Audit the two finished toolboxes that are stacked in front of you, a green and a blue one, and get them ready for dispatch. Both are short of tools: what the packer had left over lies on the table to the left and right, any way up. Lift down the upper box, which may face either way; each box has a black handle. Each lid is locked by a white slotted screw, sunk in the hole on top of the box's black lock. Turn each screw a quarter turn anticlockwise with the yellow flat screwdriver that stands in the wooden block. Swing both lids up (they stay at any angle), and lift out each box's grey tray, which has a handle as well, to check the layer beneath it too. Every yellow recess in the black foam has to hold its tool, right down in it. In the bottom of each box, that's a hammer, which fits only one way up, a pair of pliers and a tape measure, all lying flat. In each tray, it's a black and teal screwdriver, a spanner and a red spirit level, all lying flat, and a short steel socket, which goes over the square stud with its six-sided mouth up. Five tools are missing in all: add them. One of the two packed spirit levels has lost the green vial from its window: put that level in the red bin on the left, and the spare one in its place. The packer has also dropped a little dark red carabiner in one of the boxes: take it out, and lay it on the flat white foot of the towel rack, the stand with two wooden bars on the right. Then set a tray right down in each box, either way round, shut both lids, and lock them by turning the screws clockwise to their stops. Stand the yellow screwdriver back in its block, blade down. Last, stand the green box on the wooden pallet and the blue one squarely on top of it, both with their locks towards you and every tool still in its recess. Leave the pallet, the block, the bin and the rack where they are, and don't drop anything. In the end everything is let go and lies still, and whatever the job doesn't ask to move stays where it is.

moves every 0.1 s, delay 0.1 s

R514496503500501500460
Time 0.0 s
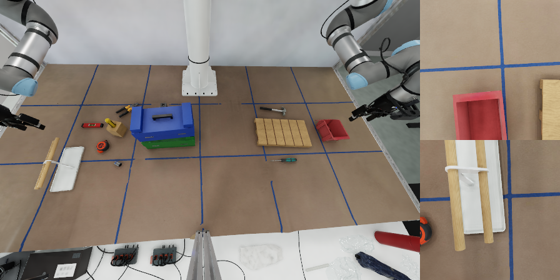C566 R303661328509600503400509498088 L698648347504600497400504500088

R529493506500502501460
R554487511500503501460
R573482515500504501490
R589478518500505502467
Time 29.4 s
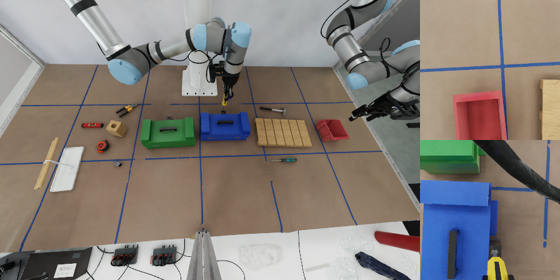C566 R530651378500600500492500600025 L698648347504600497400504500087

R503506500
R501503500
hold
hold
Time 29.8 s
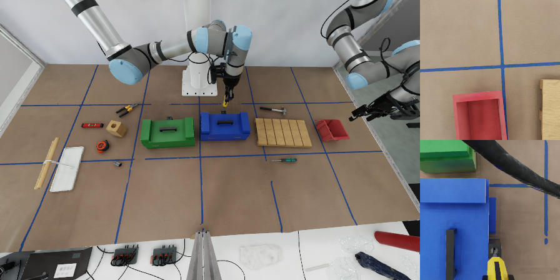C566 R531653379500600500494500600025 L698648347504600497400504500087

hold
R500504500
R500507500
R500510500
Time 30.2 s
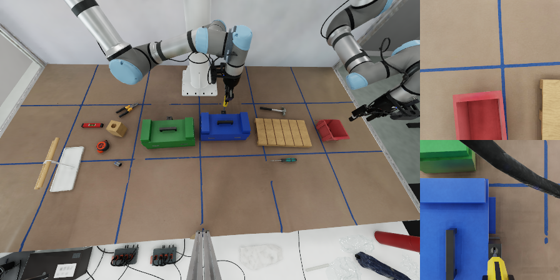C566 R532653379500600500495500600025 L698648347504600497400504500087

R499513500
R498513500
R498512500
R498510500
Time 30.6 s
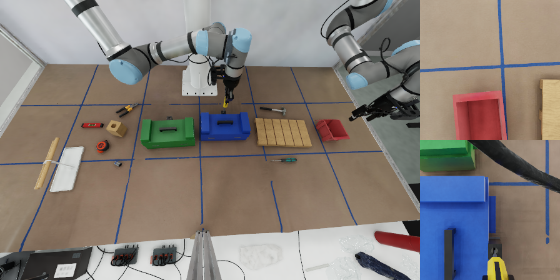C566 R532656379501600500495500600025 L698648347504600497400504500087

R499508499
R499507499
R499507499
R499505500
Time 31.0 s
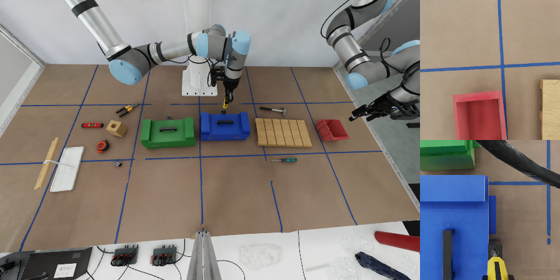C566 R532657379501600500495500600025 L698648347504600497400504500087

R498504500
R498503500
R498502500
R498502500
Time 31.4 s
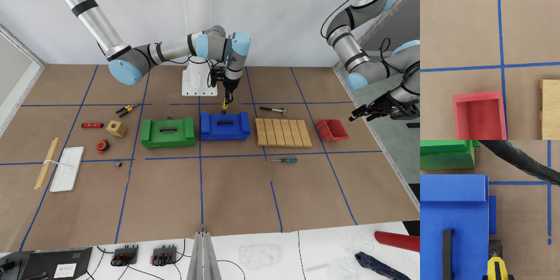C566 R532658379500600500495500600025 L698648347504600497400504500087

hold
hold
hold
hold
hold
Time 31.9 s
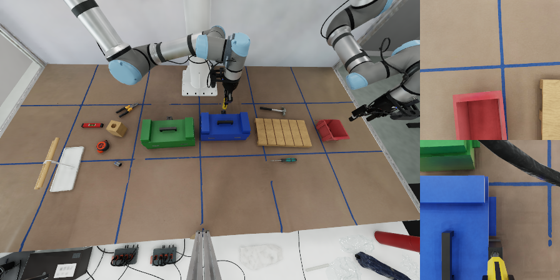C566 R531658379500600500495500600025 L698648347504600497400504500087

hold
R501499500500494499490
R501499500500487500490
R501499500500473500490
R501500500500461500490
R501500500500446500490
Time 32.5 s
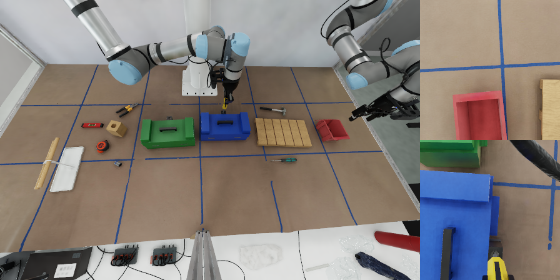C566 R531658379500600500484500599025 L698648347504600497400504500087

R501500499500436500490
R501500499500427500490
R501499499500422500490
R501499499500422500490
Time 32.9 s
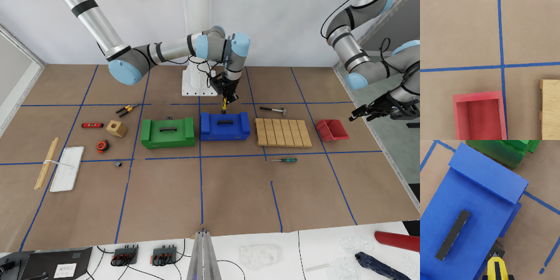C566 R531658379500600501439500579025 L698648347504600497400504500087

R501499499500423500490
R501499500500431500490
R501499500500439500490
R501499500500451500490
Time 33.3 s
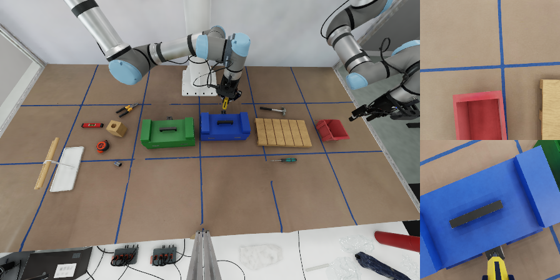C566 R531658379500600501404500527025 L698648347504600497400504500087

R501499500500462500490
R501499500500473500490
R501499500500481500490
R501499500500488500490
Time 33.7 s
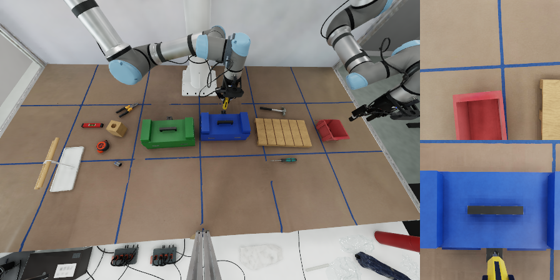C566 R531658379500600501400500492025 L698648347504600497400504500087

R501499500500493500490
R501499500500496500490
R502499500
R502499499
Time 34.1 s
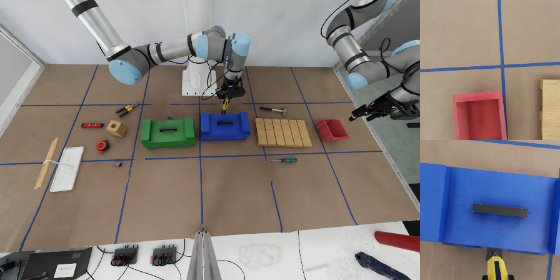C566 R531658379500600501401500484025 L698648347504600497400504500087

R502499499
R501500500
R501500500
hold
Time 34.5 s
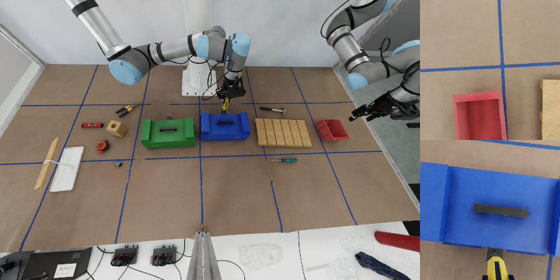C566 R531658379499600501401499483025 L698648347504600497400504500087

hold
R500500500500506500490
R500500500500511500490
R500494500500510500490
R500489500500508500490
R500480500500505500490
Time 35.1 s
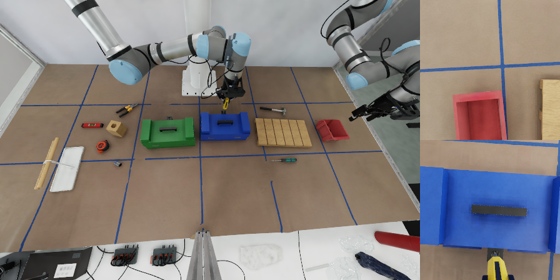C566 R532658379499600501401500489025 L698648347504600497400504500087

R499473500
R491467498
R484463497
R460465493
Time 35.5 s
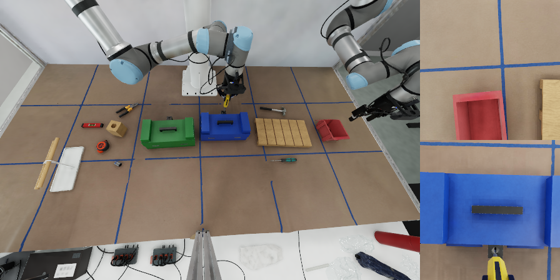C566 R532652379500600501400500492025 L698648347504600497400504500087

R439468490500499501490
R418477486
R403485484
R395491483
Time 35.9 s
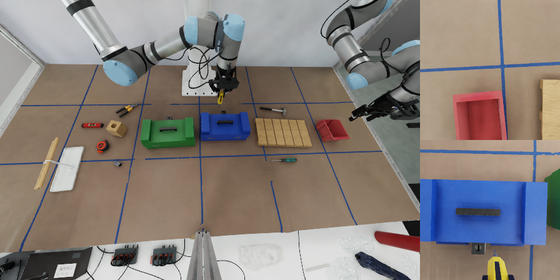C566 R520644376500600501400500492025 L698648347504600497400504500087

R390496483500499500490
R388498483
R387499483
R387499483500498500490
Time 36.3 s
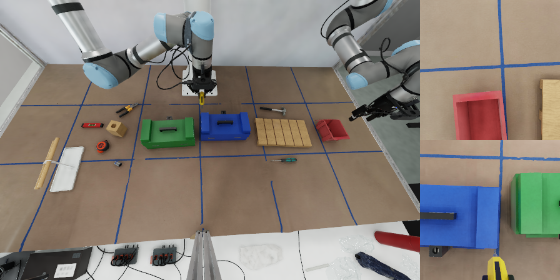C566 R495643372500600500400500491025 L698648347504600497400504500087

R387500483
R387500483
R388500483
R388499483
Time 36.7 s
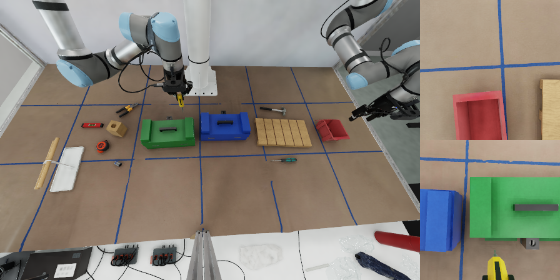C566 R468643367500600500401500490025 L698648347504600497400504500087

R388499483501499501490
R388499484
R388499484
R388499484500499500490
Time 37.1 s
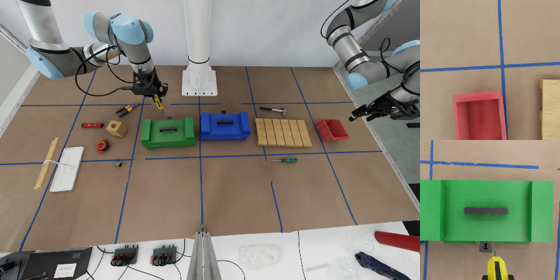C566 R442643363499600501401500489025 L698648347504600497400504500087

R388499484
R388499484
R389499484500499500490
R389501485
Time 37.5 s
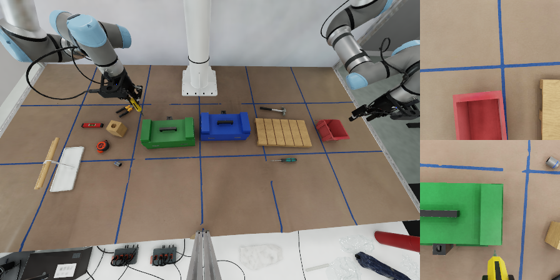C566 R415643358500600501401500488025 L698648347504600497400504500087

R389504485
R395515486500498500490
R400526487
R419535490
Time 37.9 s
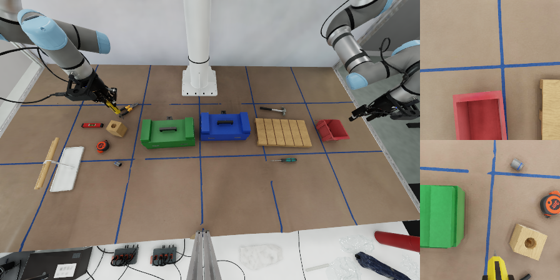C566 R389644353500600501401500487025 L698648347504600497400504500087

R436540493
R458539496
R474536498
R485529500
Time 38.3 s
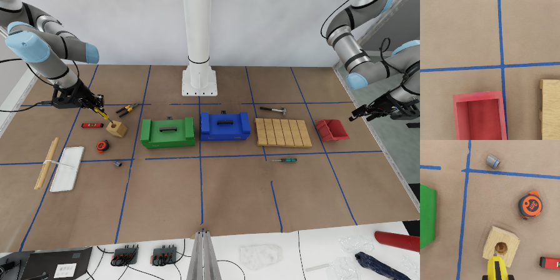C566 R374653351500600500401500486025 L698648347504600497400504500087

R491524501
R495517502
R496511502
R497506502
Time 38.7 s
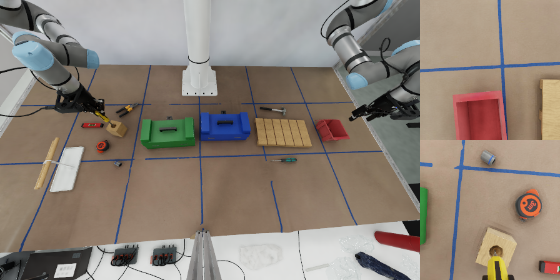C566 R371659351500600500401500486025 L698648347504600497400504500087

R497504501
R497502501
R497502501
R498501501
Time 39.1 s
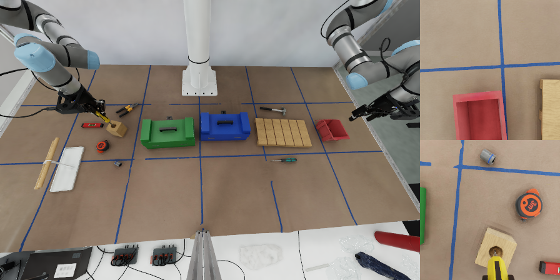C566 R371660351500600500401500486025 L698648347504600497400504500087

R498501501
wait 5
R501501500
R501502501
R501503501
R501503500
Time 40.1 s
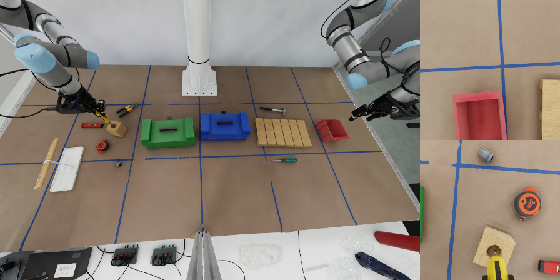C566 R370660351499600501401500486025 L698648347504600497400504500087

R500504500
R500504500
R500504500
R500504500
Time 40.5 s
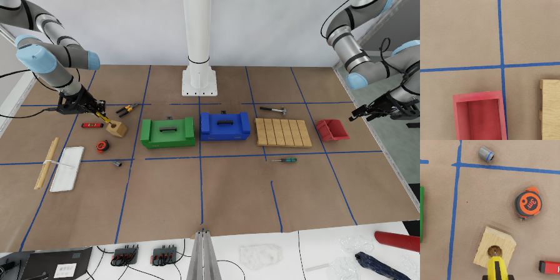C566 R371661351499600501401500486025 L698648347504600497400504500087

R500504500
R500504500
R500504500
R500504500
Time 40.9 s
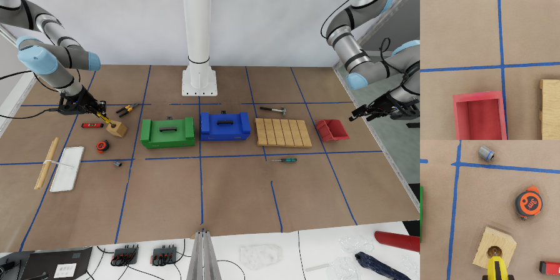C566 R371662351499600501401500486025 L698648347504600497400504500087

R500504500
R500505500
R500505500
R500506500
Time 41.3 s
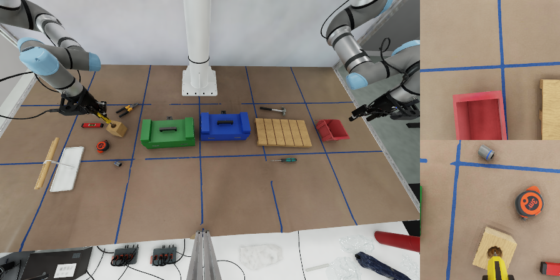C566 R371663351499600501401500486025 L698648347504600497400504500087

R500508500
R500509500
R500512500
R500514500
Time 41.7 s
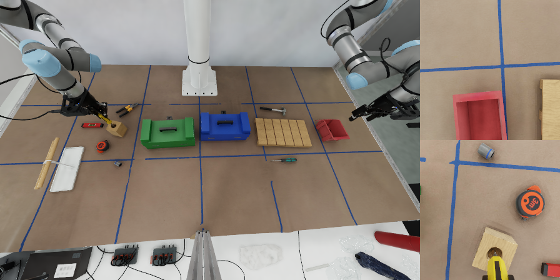C566 R371665351499600501401500486025 L698648347504600497400504500087

R500511500
R500512500
R500512500
R500510499
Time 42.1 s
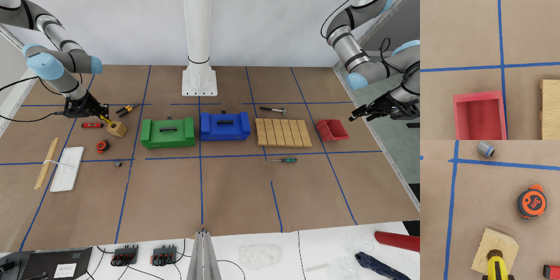C566 R371668351499600501401500486025 L698648347504600497400504500087

R500511499
R500512499
R501510500
R501511500
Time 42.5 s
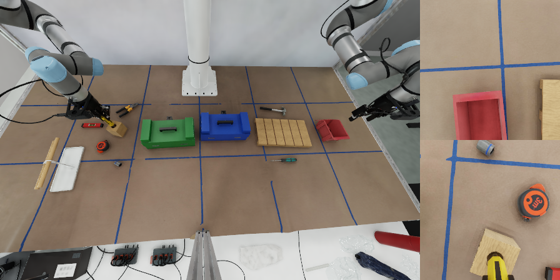C566 R370670351499600501401500486025 L698648347504600497400504500087

R500512500
R500510500
R500511500
R500512500
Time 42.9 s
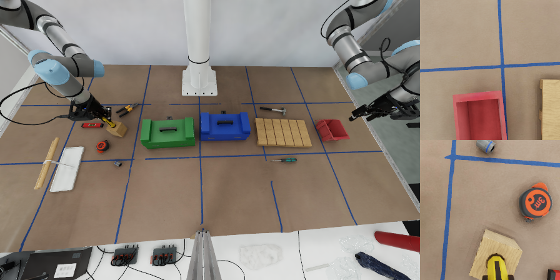C566 R371673351499600501401500486025 L698648347504600497400504500087

R500510500
R500509500
R500508500
R500506500
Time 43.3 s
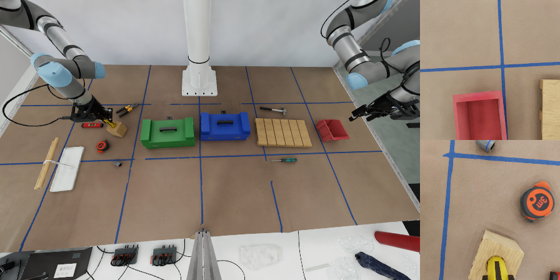C566 R371676351499600501401500486025 L698648347504600497400504500087

R500504500
R500502500
hold
hold
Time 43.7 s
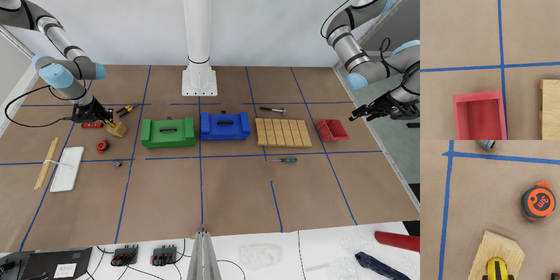C566 R371677351499600501401500486025 L698648347504600497400504500087

hold
hold
R500500500499500499524
R500500500499500499524
R500500500499500499524
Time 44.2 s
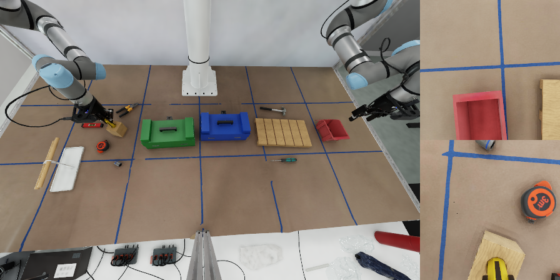C566 R371677351500600501401500486025 L698648347504600497400504500087

R500500500500500500524
R500500500500500500523
R500500500500500500506
hold
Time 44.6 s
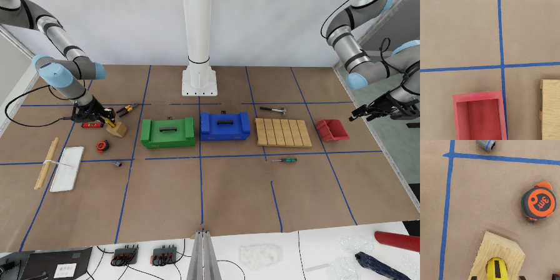C566 R371677351500600500401500486048 L698648347504600497400504500087

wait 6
R500493500
R500486500
R500475500
R500466500
R506464501
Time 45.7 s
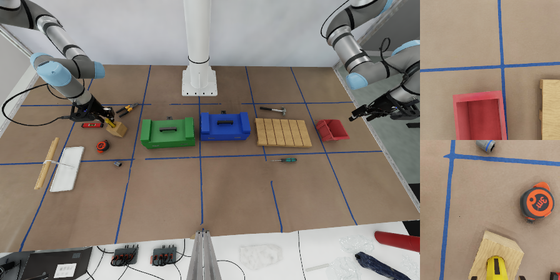C566 R370673351500600500401500486048 L698648347504600497400504500087

R511465502
R532475505
R550485509500501500500
R570495512
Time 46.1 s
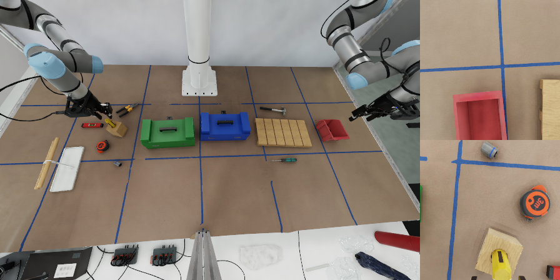C566 R373667352500600500401500486048 L698648347504600497400504500087

R585502516
R594506518
R600507519500502500500
R603508520
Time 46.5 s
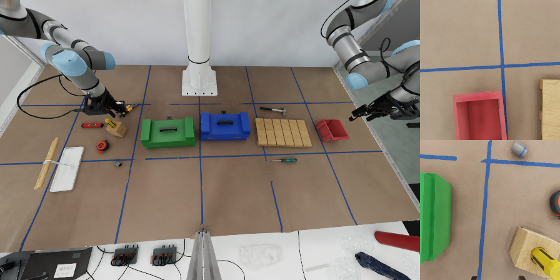C566 R392667355500600500401500487048 L698648347504600497400504500087

R604509520
R605509521
R604510521
R602510520500502500500
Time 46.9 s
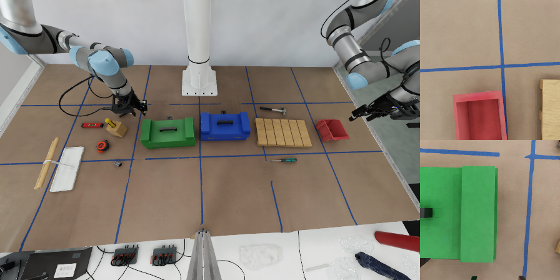C566 R417669360500600500401500488048 L698648347504600497400504500087

R599510520
R584510516
R569510514
R546512509
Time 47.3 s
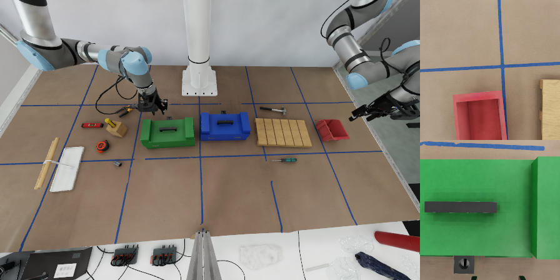C566 R440671364500600500401500490048 L698648347504600497400504500087

R528513506
R515511503
R508508502
R504504501
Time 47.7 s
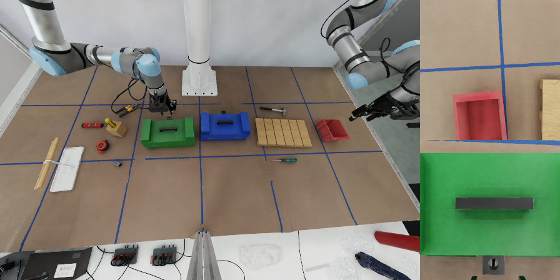C566 R449674366500600500401500490048 L698648347504600497400504500087

R502502500
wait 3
R501511500
R500521501
R500530501
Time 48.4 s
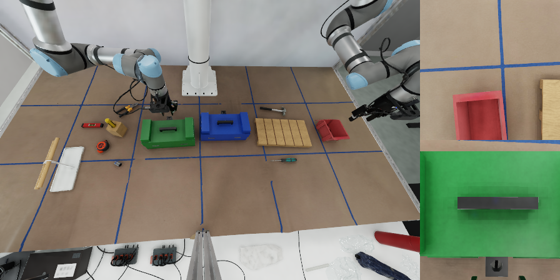C566 R450676366500600500401500490048 L698648347504600497400504500087

R499535501
R499536500
R499534500
R499526500
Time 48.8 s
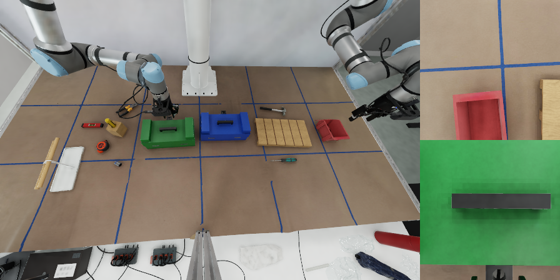C566 R450683366500600500401500490048 L698648347504600497400504500087

R498517500
R498510500
R498505500
R499503500
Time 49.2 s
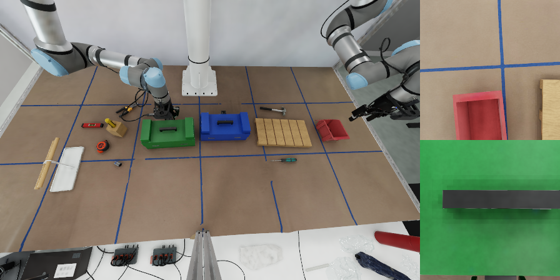C566 R450688366500600500401500490048 L698648347504600497400504500087

R499501501
hold
hold
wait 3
R500499500500500500460
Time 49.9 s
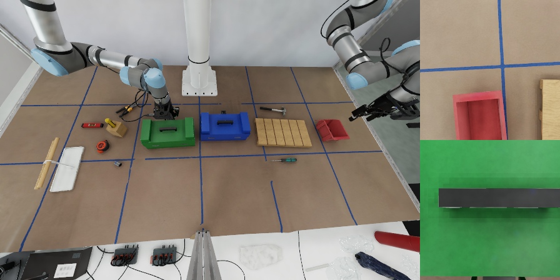C566 R449689367500600500400500490048 L698648347504600497400504500087

R500499500500500500460
R500500500500500500460
hold
R500500499500500500461
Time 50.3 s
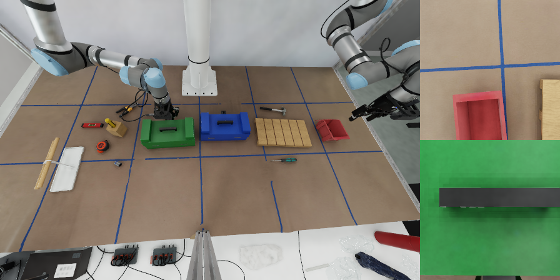C566 R449689367500600500400500490035 L698648347504600497400504500087

R500500499500500500469
R500500499500500500469
R500500499500500500469
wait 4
R500489496
R501477493
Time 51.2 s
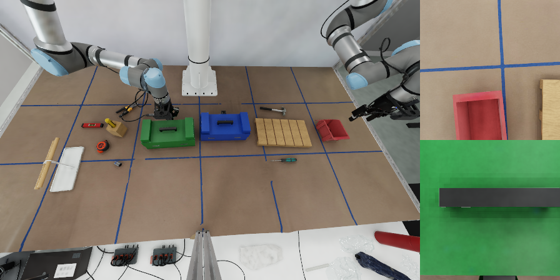C566 R449689367500600500400500490031 L698648347504600497400504500087

R501465488
R502457483
R503453479
R503452475
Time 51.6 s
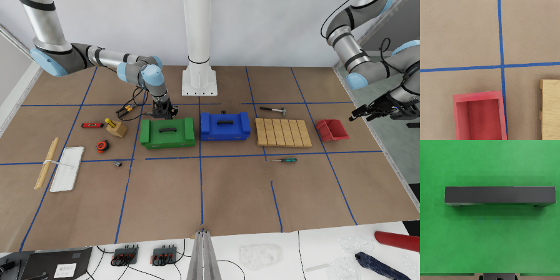C566 R449682364500600500400500490031 L698648347504600497400504500087

R503454471
R504455468
R504458464
R504461461
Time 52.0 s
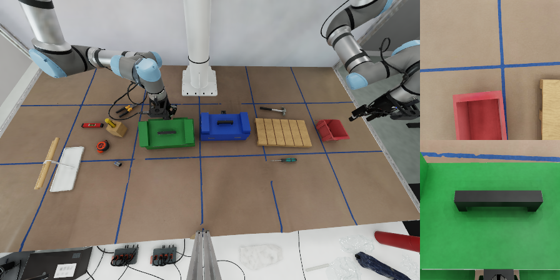C566 R450671357500600500400500490031 L698648347504600497400504500087

R504465458
R504469456
R505473453
R505476451
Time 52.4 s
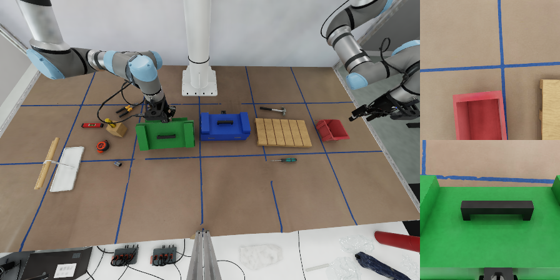C566 R451663347500600500400500490031 L698648347504600497400504500087

R505480449
R505484448
R505488447
R505492447
